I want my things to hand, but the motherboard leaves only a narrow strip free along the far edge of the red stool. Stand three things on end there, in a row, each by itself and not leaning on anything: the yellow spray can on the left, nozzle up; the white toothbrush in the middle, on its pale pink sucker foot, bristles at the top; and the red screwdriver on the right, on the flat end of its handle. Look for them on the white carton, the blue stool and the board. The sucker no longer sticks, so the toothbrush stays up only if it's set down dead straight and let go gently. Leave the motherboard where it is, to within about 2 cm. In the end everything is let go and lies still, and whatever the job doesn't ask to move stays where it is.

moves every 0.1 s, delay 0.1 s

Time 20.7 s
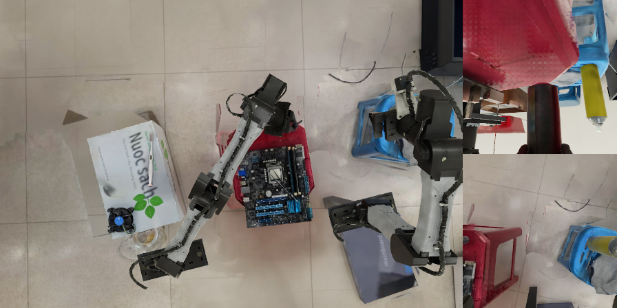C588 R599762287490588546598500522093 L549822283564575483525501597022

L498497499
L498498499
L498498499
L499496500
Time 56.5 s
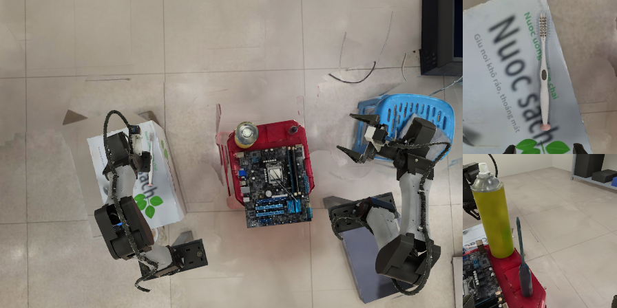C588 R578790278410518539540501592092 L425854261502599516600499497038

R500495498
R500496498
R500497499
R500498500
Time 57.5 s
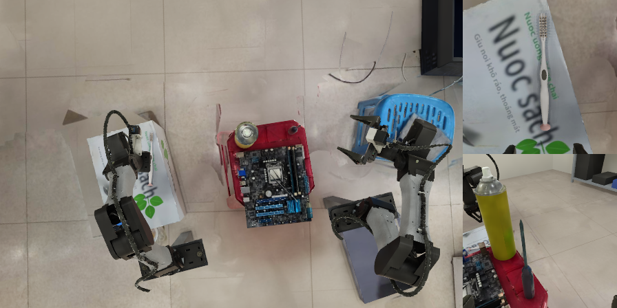C588 R578789277409517539540502592092 L425854261502599516600499497038

hold
hold
hold
L501515499495499500500
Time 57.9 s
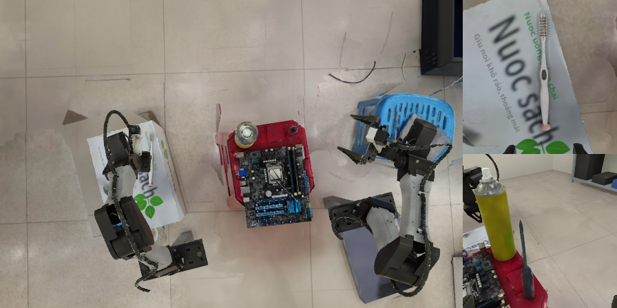C588 R578788277409517539540502592092 L425854261502599516600499497038

L501530498491499500500
L501532497490499500500
L502540493485499501500
L504541494483499501500
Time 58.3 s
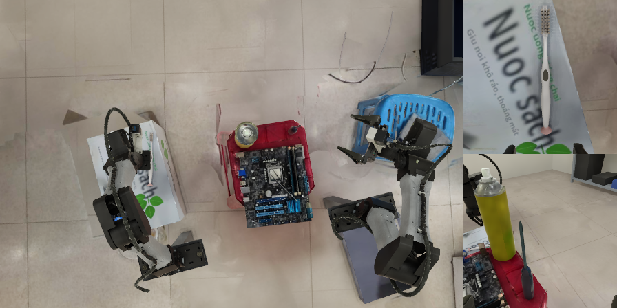C588 R578788277409517539540502592092 L424860260502600509600498498038

L503539497483499502500
L504543491480499501500
L504544486478498501500
L504541486479498501500
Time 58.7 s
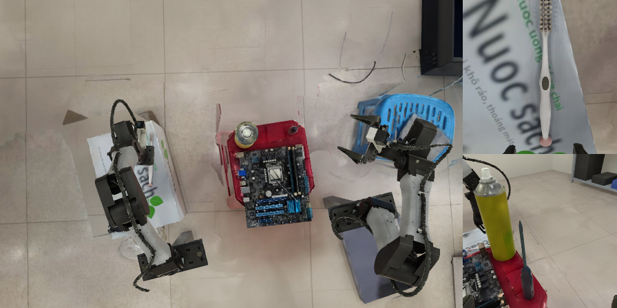C588 R578788277409517539540502592092 L425871262502600498600498498038

L505538483482499501500
L505532481486499501500
L504528484489500500500
L504526485491500500500
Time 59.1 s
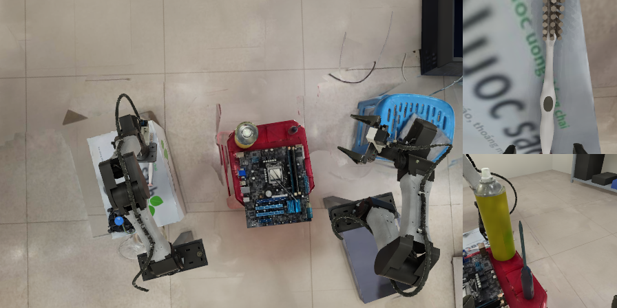C588 R578788277409517539540502592092 L425882262501599484600498500038

L504523487492500500500
L504519487493500501500
L504517489494500501500
L504516489494500501500
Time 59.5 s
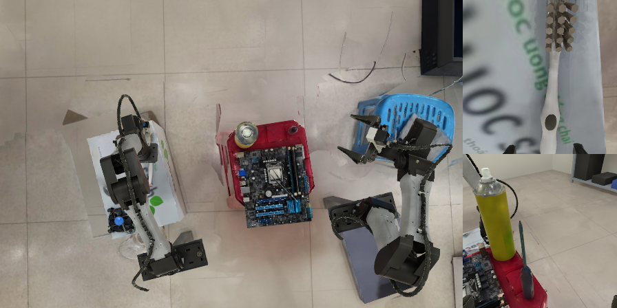C588 R578788277409517539540502592092 L425888261502598480600498500038

L504517490495500500500
L504517490495500500500
L505517489495500500500
L504514490496500501500
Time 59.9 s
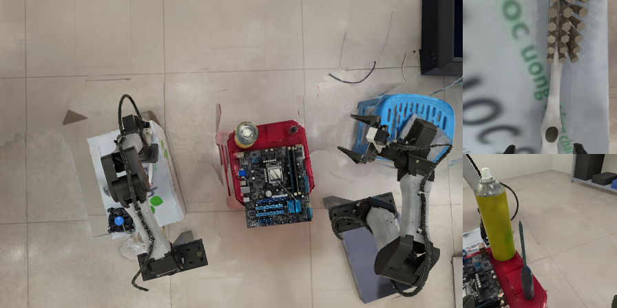C588 R578788277409517539540502592092 L425891260502598479600498500038

L504512491496500501500
L504510491496500501500
L504509490496501500500
L504509490496501500500
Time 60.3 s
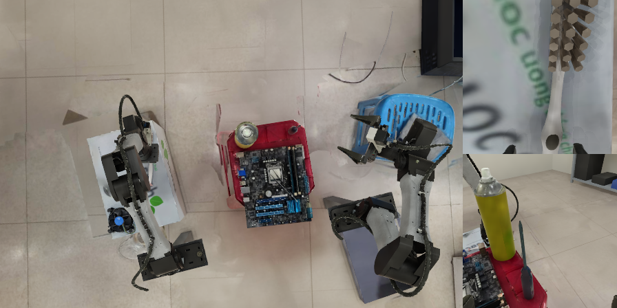C588 R578788277409517539540502592092 L425892261502598479600498501038

L504509490496501500500
L504508491496501500500
L503505494
L501501498
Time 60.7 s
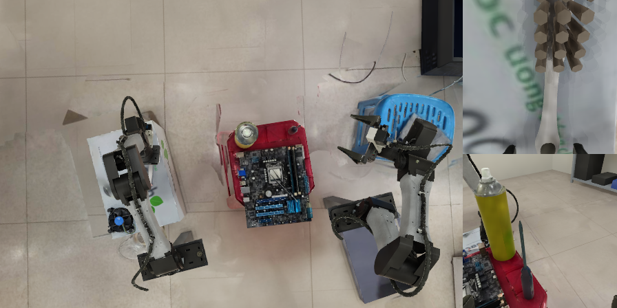C588 R578788277409517539540502592092 L425894259501597476600499500038

L501500498
L501500498
L501500498
hold
L501500498
hold
L501500498
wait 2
L500500498500500500495
L500500499500500500495
L500500499500500500490
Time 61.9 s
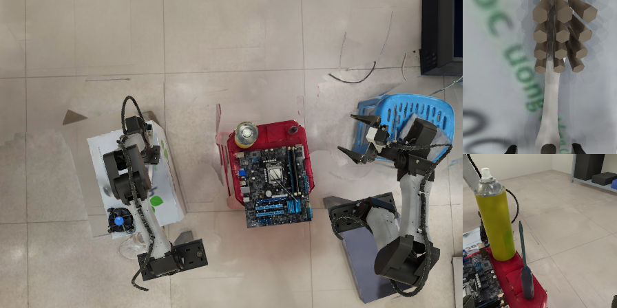C588 R578788277409517539540502592092 L425894258501597475600499500036

L501500499500500500490
L501500499500499500490
L501500499500499500490
L501500499500500500490
